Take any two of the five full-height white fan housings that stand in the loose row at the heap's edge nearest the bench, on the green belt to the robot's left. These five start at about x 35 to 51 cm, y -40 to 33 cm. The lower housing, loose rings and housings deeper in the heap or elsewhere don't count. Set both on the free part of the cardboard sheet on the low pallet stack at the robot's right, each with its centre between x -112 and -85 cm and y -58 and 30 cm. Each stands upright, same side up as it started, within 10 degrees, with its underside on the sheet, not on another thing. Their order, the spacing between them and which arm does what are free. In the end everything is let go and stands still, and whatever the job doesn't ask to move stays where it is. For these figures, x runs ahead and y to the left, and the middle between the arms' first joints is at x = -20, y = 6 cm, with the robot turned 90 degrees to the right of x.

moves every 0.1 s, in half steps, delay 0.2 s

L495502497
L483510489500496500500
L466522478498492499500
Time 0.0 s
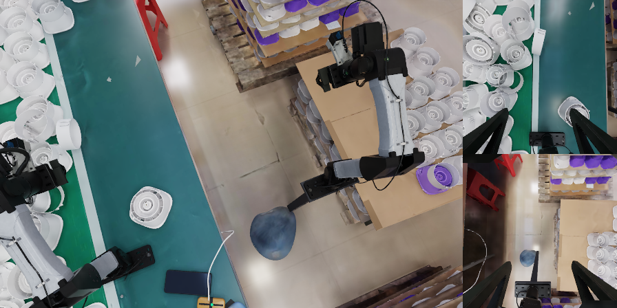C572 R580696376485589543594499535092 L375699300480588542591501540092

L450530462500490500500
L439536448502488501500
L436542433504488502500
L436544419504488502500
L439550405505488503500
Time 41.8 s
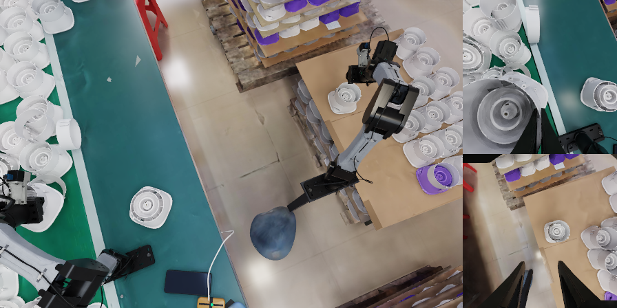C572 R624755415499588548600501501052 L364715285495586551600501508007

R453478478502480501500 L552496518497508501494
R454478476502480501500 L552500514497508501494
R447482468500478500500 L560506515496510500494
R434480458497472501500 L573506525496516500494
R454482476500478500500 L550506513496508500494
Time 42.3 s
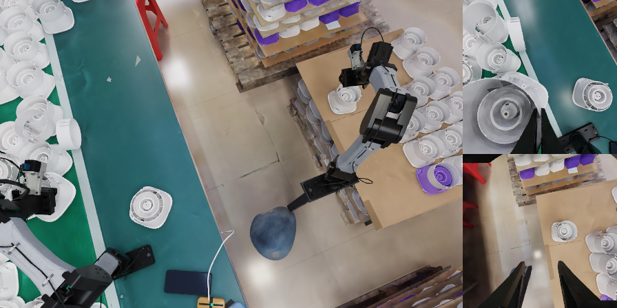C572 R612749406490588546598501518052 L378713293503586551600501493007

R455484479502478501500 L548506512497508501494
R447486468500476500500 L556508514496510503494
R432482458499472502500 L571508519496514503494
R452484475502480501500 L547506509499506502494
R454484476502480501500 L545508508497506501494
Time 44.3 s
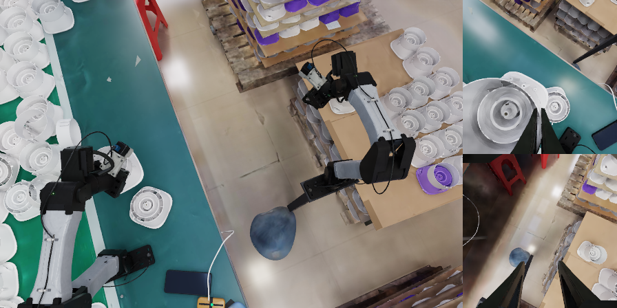C572 R569732377463588529566502575052 L430715305528585544584501445007

R452474484504480502500 L541526503495504506494
R445472480502478501500 L549524505497506505494
R430464475504472502500 L565526505497512505494
R451466490505482503500 L541522503497506505494
R449466489505482503500 L541522503497504505494
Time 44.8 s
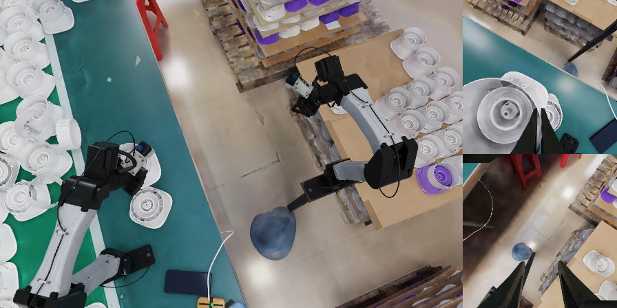C572 R558729369459589521551503586052 L443717305533586539577500436007

R440466482505478503500 L551520506500506504494
R425462474505474503500 L567522506500512504494
R449472489504484502500 L543518504500506504494
R449476489502486501500 L542514506502504505494
R441478483500482500500 L552510509504506505494
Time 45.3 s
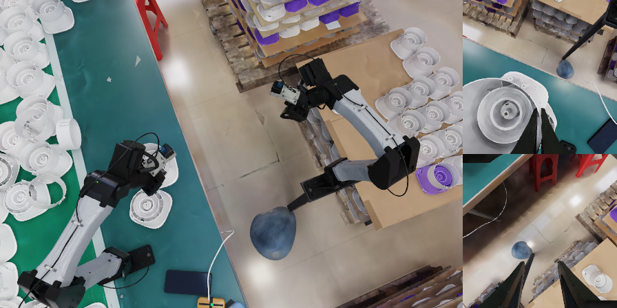C572 R548725363455588516535501594052 L454721304536587534570499428007

R425476474500476500500 L571514508503512504494
R447484490500486500500 L548506512505506503494
R445486489498486499500 L548500512506506501494
R436486484498484499500 L556498514508506502494
R421482474498478499500 L573506511508510502494
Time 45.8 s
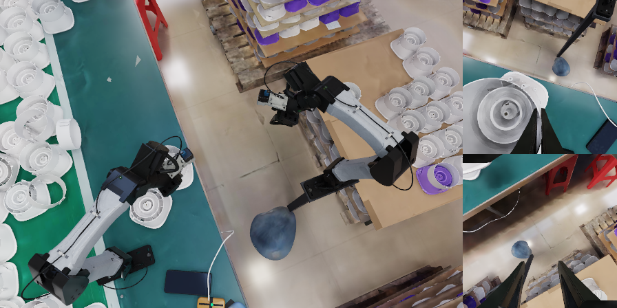C572 R537722355452588507517501598052 L466725303538588529562499422007

R443488488498488499500 L551504511506506501494
R441490487500488500500 L548504512505506503494
R432490483500484500500 L559502513506508501494
R417490472498478499500 L577506513507512499494
R439494488498486499500 L553506510506506501494
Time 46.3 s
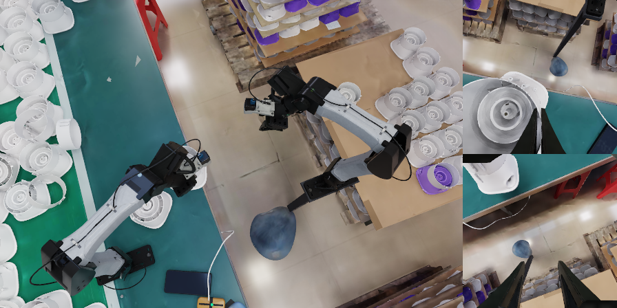C572 R527720349451587500502501600052 L477728303540588525555499416007

R438500485498486499500 L553506512506506501494
R430500479500482500500 L561504514507508499494
R414502466500476500500 L578508516507510499494
R435502482500484500500 L553508510506506501494
R436510484500484500500 L553508512507506499494
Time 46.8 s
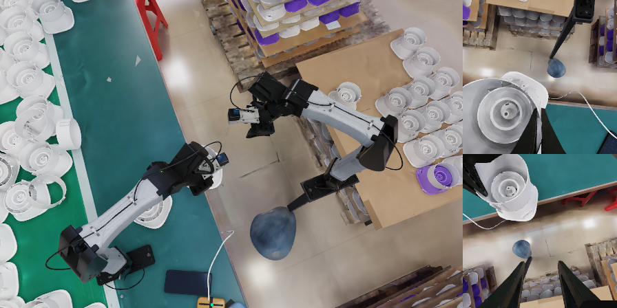C572 R514719341453588492486502599052 L492733303543588521546499411007

R426516482500480500500 L559506517507508499494
R429518481500480500500 L556504518508508497494
R435530486499484502500 L552508516507508499494
R440534493500486504500 L549506514505508498494
R452526497501490503500 L540498514507508499494
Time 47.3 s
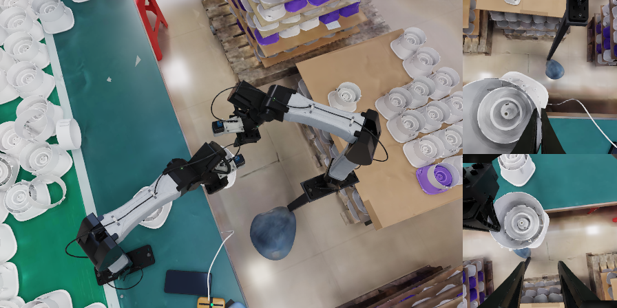C572 R505722337455588486475502597052 L500736304543588519542499409007

R459536497498494499500 L533500510505508498494
R460536499 L528496510505506498494
R464538499 L528496508505506498494
R471544499 L520496504505504498494
R478546500497502494500 L515494501505504498494
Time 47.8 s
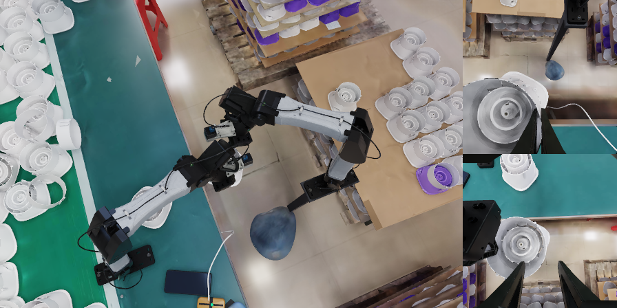C572 R498726336452587486470499595052 L505738307544588518539499408007

R482550500495502493500 L512492502505502498494
R482550500496502491500 L512492504505502498494
R482550500496504491500 L512492504
R482550500496504491500 L512492504
R484548501496504491500 L512492504
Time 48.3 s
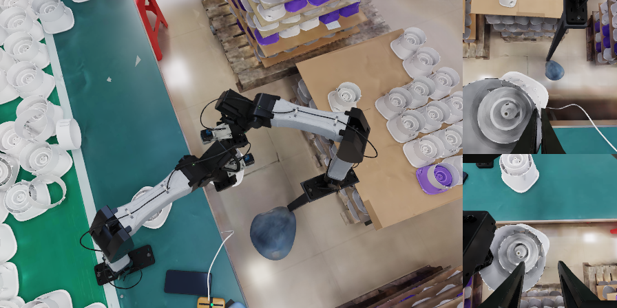C572 R495729335452586485468499595052 L506738306544588518538499408007

R489544503496506491500 L512492504
R491540504496506491500 L510494503
R493536505496506491500 L505496503
R490534506497504492500 L503500504
R490534506497504492500 L500500504
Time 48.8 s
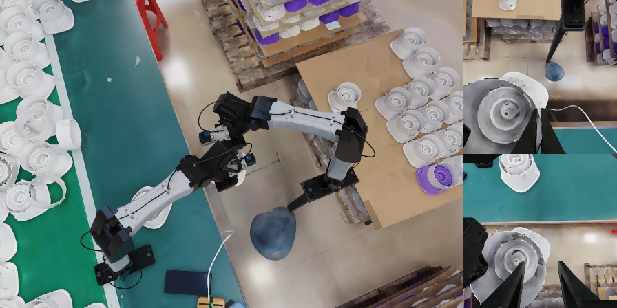C572 R495730334452586485469500595052 L507737306545587518537500407007

R490534506497504492500 L500500504
R490534506497504492500 L500500504
R491532504497504492500 L500500504
R490532506497504492500 L500500504
R492532507497504494500 L500500504
R492532507497504494500
R492532507497504492500
R492532507497504492500
R492532507497504492500
R492532507497504492500
R492532507497504492500
R492532507497504492500
R493524505498504495500
R495510506
R495500504
